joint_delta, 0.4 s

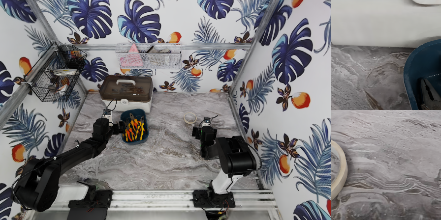R joints 6 97 22 48 13 4, 388 -306 49, 88 -14 -45, -14 -99 3, 93. L joints -16 77 32 15 -17 -5, 380 245 131, 88 5 -47, 2 -100 -6, 93. Camera -119 -64 882, 62 0 -79, 0 -100 0

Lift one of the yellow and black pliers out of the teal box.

L390526676182457341500
